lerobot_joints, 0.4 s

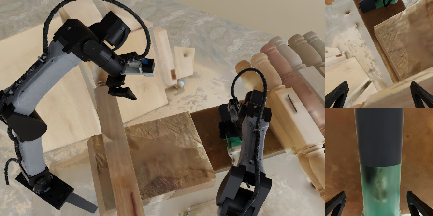R joints 10 143 131 -69 -5 -26, 512 -208 54, 14 11 -98, 59 -81 -1, 92. L joints -17 112 132 -87 20 50, 386 129 302, 25 -44 -86, -93 -34 -10, 93. Camera 55 -158 912, 42 25 -87, 50 -86 0
{"right_j1.pos": 9.5, "right_j2.pos": 143.4, "right_j3.pos": 131.1, "right_j4.pos": -68.7, "right_j5.pos": -4.9, "right_j6.pos": -26.1, "right_grip.pos": 99, "left_j1.pos": -17.1, "left_j2.pos": 112.0, "left_j3.pos": 132.3, "left_j4.pos": -86.6, "left_j5.pos": 20.4, "left_j6.pos": 49.9, "left_grip.pos": 100}

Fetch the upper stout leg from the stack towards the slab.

{"right_j1.pos": 4.2, "right_j2.pos": 132.7, "right_j3.pos": 131.0, "right_j4.pos": -69.5, "right_j5.pos": -3.8, "right_j6.pos": -34.5, "right_grip.pos": 100, "left_j1.pos": -17.1, "left_j2.pos": 112.0, "left_j3.pos": 132.3, "left_j4.pos": -86.6, "left_j5.pos": 20.4, "left_j6.pos": 49.9, "left_grip.pos": 100}
